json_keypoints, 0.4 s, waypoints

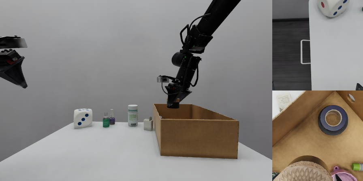R 430 -163 127, 27 28 -92, 70 -71 -1, 50. L 258 333 205, 70 -6 -71, -8 -100 0, 78. Camera -37 -12 194, 100 1 -3, 1 -100 -1
{"right": {"points": [397.0, -196.0, 237.7, 405.1, -137.7, 127.5, 454.1, -187.3, 126.9]}, "left": {"points": [173.9, 339.6, 290.0, 254.2, 283.7, 204.8, 261.8, 381.7, 204.5]}}

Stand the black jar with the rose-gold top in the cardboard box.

{"right": {"points": [404.8, -203.4, 157.0, 432.0, -163.3, 46.4, 449.4, -183.5, 46.6]}, "left": {"points": [173.8, 339.3, 289.9, 254.2, 283.2, 204.8, 261.8, 382.3, 204.6]}}
